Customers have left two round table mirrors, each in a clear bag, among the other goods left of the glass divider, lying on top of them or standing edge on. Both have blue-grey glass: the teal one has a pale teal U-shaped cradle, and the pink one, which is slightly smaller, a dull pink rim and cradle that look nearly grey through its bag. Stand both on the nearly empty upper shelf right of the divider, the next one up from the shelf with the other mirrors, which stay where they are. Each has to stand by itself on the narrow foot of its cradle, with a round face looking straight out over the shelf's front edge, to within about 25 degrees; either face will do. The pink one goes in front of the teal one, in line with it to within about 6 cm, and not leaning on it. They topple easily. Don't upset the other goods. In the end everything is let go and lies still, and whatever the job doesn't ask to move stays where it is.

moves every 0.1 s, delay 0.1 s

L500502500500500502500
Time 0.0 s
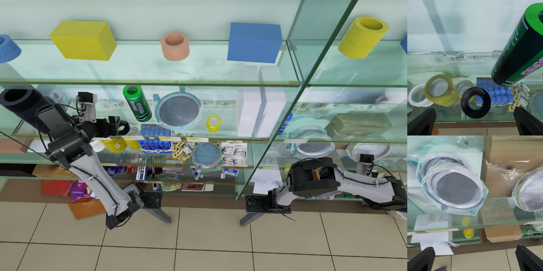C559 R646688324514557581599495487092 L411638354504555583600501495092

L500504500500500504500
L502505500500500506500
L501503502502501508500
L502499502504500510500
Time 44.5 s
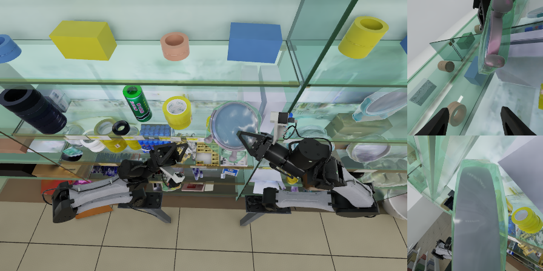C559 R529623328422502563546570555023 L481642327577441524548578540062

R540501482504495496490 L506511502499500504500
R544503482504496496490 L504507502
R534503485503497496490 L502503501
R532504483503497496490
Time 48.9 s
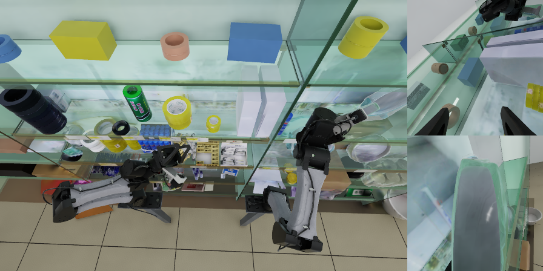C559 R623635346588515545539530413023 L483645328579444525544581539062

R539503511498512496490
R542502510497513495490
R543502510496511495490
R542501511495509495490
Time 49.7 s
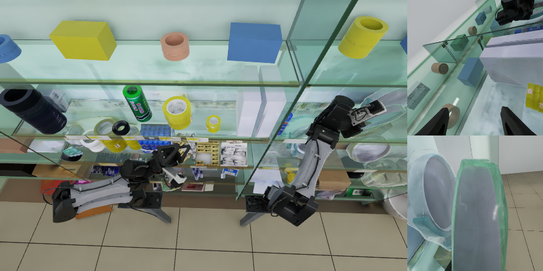C559 R650641350598515516514513402023 L483645328579444525544581539062

R533488508498503495490
R530489508498502495490
R529490507499502495490
R524494505499501496490
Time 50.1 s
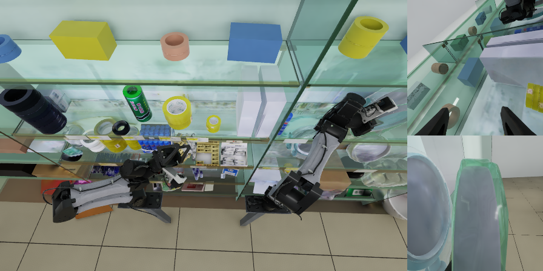C559 R661642350599513508507507400023 L483645328579444525544581539062

R519496505500500496490
R515498505
R511498506501499498490
R508501506
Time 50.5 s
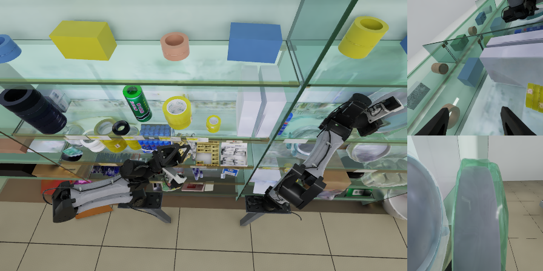C559 R666642350599511504503504400023 L483645328579444525544581539062

R505504506501498499490
R505505505
R504509505
R504513505
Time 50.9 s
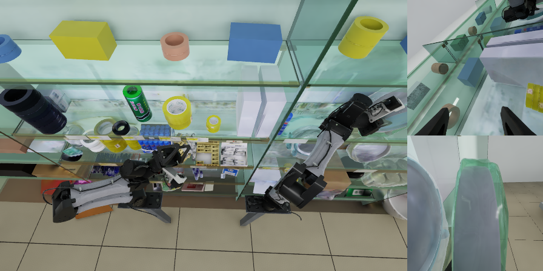C559 R667642350599509504503504400023 L483645328579444525544581539062

R503513505
R503511505
R503510505
R502510505500497502490
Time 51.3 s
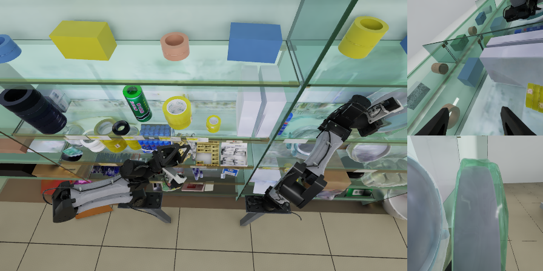C559 R667643350600508504503505400023 L483645328579444525544581539062

R502510505500497502490
R503510504500497502490
R502510504499498502490
R501510504499498502490
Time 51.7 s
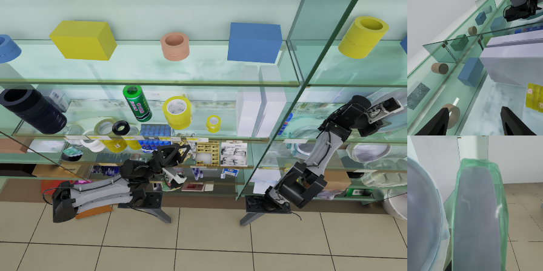C559 R668643350600507504504506400023 L483645328579444525544581539062

R500509504499498502490
R500509504499498502490
R500509503498499503490
R500509502498499503490
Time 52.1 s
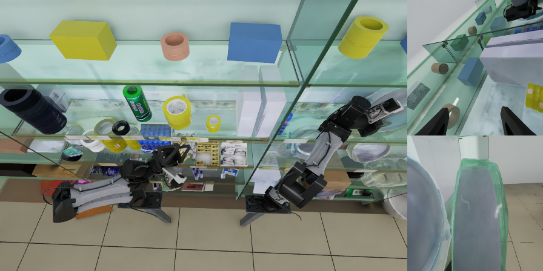C559 R668643351600507505505507400023 L483645328579444525544581539062

R500508502498499503490
R500508502498499503490
R500508502498500503490
R500508502498500503490
R500508501498500502490
R500507501498500502490
R500507501498500502490
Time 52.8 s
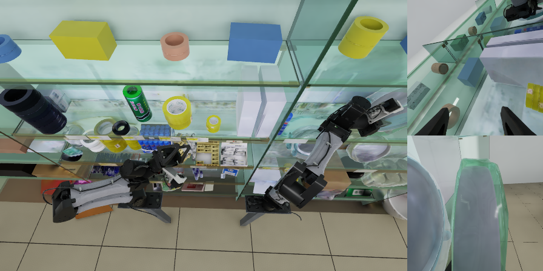C559 R668643351600507505505507400023 L483645328579444525544581539062

R500507501498500502490
R501506501
R501505500
R501505501
R501505501
R500505501
R501505500
R501505500
R501505500
R500505501
R500505501
R500505501
R501504500
R501504500
R501502500498500501514
R500500501
R500499500498500501508
R498476497506500494500
R497457493512501488500
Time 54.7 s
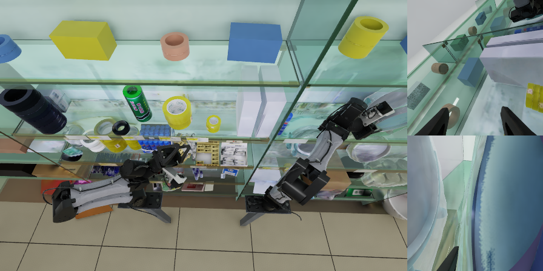C559 R669656353598521505506494400034 L483645328579444525544581539062

R497452494514501487500
R497451494514502486500
R497452494514502486500
R498453494514502487529
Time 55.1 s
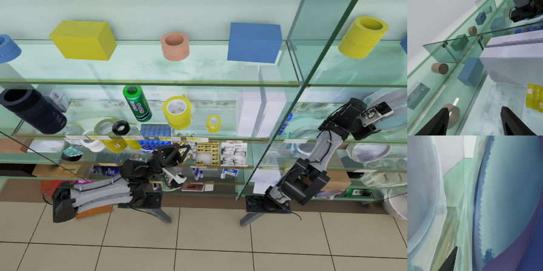C559 R669656352597522505507494400033 L483645328579444525544581539062

R499456495513502487529
R501463498512501489516
R502472500509501491500
R503481500507501493500
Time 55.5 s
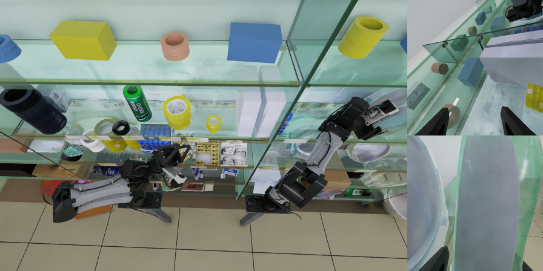C559 R668649351599515506506500400061 L483645328579444525544581539062

R502487500505501495500
R492490495503503497500
R483492490501506498500
R472493487500506499500
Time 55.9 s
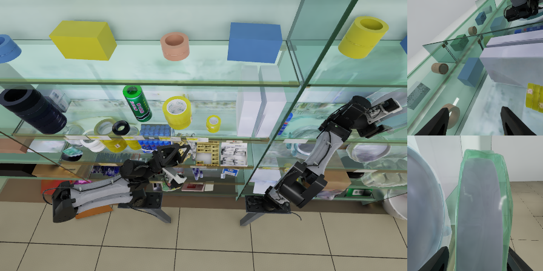C559 R667644351599509506505505400061 L483645328579444525544581539062

R466496488499505500500
R474505490497504502500
R479516493494504505500
R484525497492503507500
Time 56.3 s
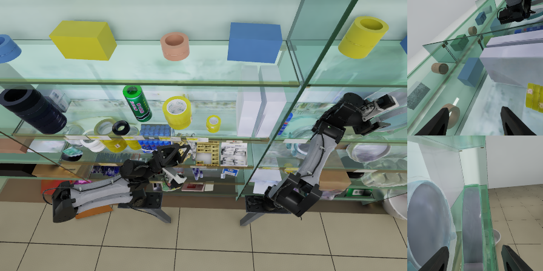C559 R657635349600502504504512401061 L483645328579444525544581539062

R483528501491501507500
R485526499491501507500
R487524499492501506500
R490524500492500506500
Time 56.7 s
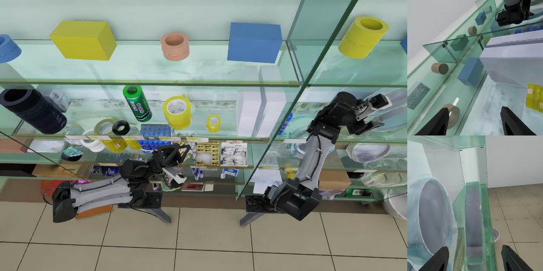C559 R652635349600503504504511401061 L483645328579444525544581539062

R491524502492499506500
R491524503492499506500
R491524503492499506500
R492524503493499505500
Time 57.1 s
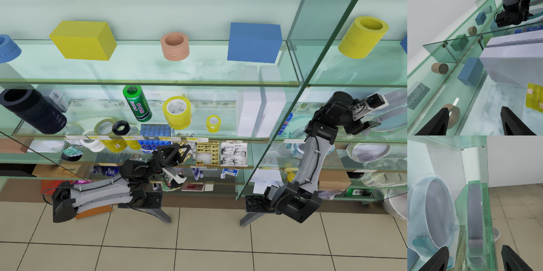C559 R649634350600504506505511401061 L483645328579444525544581539062

R496523502493500505500
R498523501493500505500
R499524501492501505500
R499524501492501505500
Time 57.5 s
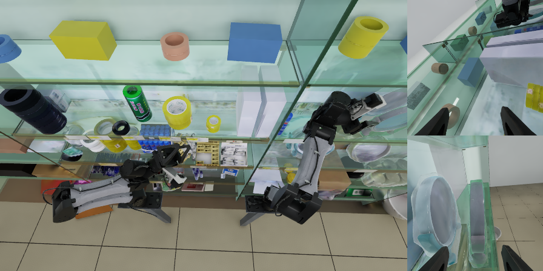C559 R648634350600504507506511401061 L483645328579444525544581539062

R499524501492501505500
R500524502492500505500
R500521502493500504500
R500515501495500503500
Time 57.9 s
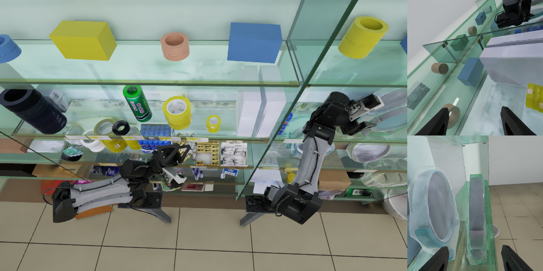C559 R647637350600506506506509401061 L483645328579444525544581539062

R500508501
R500503500
hold
hold
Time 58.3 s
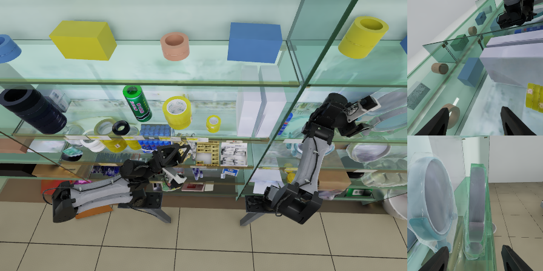C559 R647640350599509506506504400061 L483645328579444525544581539062

hold
hold
hold
hold
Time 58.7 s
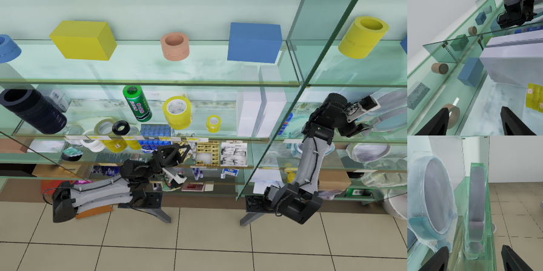C559 R647641350599509506506504400061 L483645328579444525544581539062

hold
hold
hold
hold
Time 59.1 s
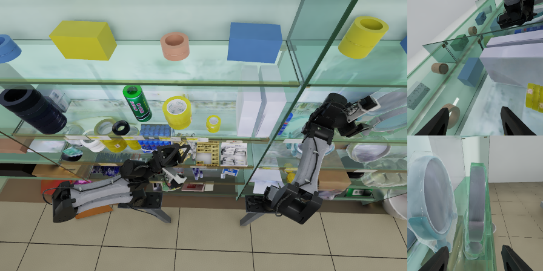C559 R647641350599509506506504400061 L483645328579444525544581539062

hold
hold
hold
hold
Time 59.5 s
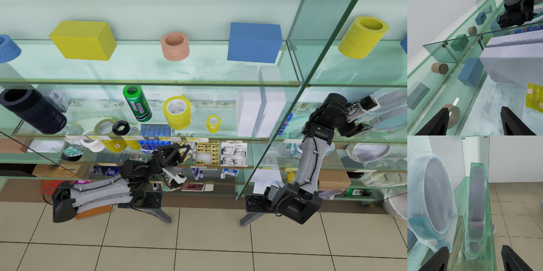C559 R647641350599509506506504400061 L483645328579444525544581539062

done
